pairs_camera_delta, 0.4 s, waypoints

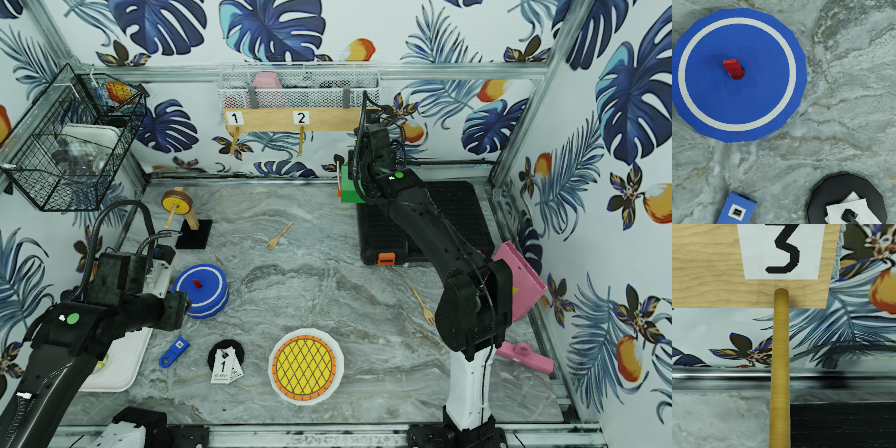R 78 -162 890, 0 -43 90, 100 -1 -1, 31. L -323 157 760, 10 8 99, 98 14 -11, 51. Camera 898, 0 -63 -78

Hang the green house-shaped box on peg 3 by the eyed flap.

R: position x=-1 y=-4 z=+4 rotation rx=+0.1 ry=+0.1 rz=-0.3 grip=-7 | L: rotation rx=+0.1 ry=+0.0 rz=+0.0 grip=+1
